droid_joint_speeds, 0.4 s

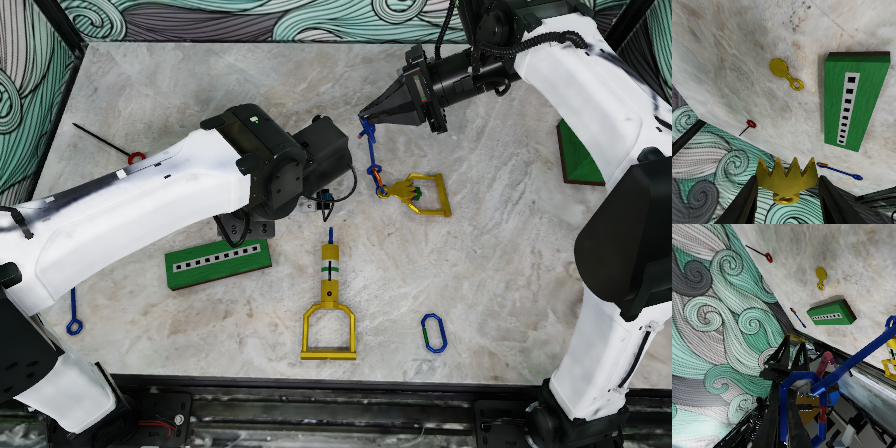R joints 15 116 108 -66 -64 49, 376 -49 236, -12 90 -42, -49 -42 -76, 6. L joints -47 104 87 -80 -35 31, 282 144 157, 36 45 -82, -90 -5 -43, 43. Camera -2 -18 698, 42 3 -91, 2 -100 -2

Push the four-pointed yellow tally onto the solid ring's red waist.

[0.00, 0.00, 0.00, 0.00, 0.00, 0.00, 1.00, -0.33, 0.18, 0.18, -0.02, -0.27, 0.33, 1.00]
